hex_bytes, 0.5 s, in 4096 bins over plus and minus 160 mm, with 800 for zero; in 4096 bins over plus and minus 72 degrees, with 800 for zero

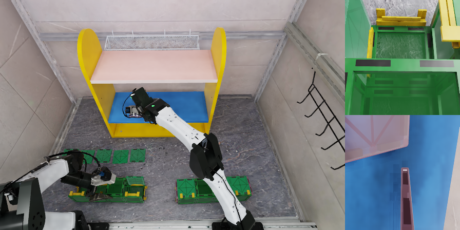R -99 690 620, -2 67 74, -1 -75 67, 6. L -260 809 282, 75 66 -1, -1 0 -100, 81. Camera 888, -1 77 64, 100 1 0

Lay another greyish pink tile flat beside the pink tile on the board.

8017FD8067FF8017FEFFF800800800800800800441
